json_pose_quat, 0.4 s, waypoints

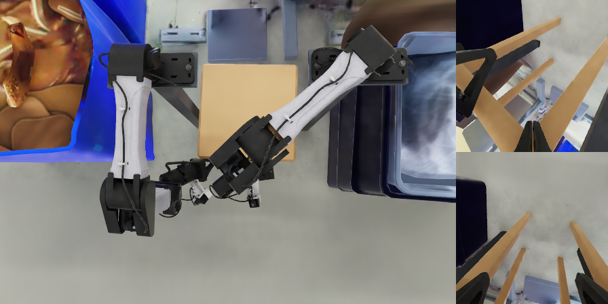R -222 -9 -357, 0 -18 -98, -13 98 -18, 91. L -195 136 -343, 36 -64 -69, 5 74 -67, 2. Camera -248 -2 711, 8 8 -99, 1 -100 -8
{"right": {"position": [-0.222, -0.009, -0.357], "rotation": [0.007, 0.064, -0.994, 0.090], "gripper": 0.091}, "left": {"position": [-0.195, 0.136, -0.343], "rotation": [0.178, -0.042, 0.917, -0.355], "gripper": 0.002}}

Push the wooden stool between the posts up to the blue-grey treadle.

{"right": {"position": [-0.188, -0.020, -0.359], "rotation": [-0.033, 0.065, -0.993, 0.091], "gripper": 0.092}, "left": {"position": [-0.189, 0.136, -0.343], "rotation": [0.174, -0.031, 0.917, -0.356]}}
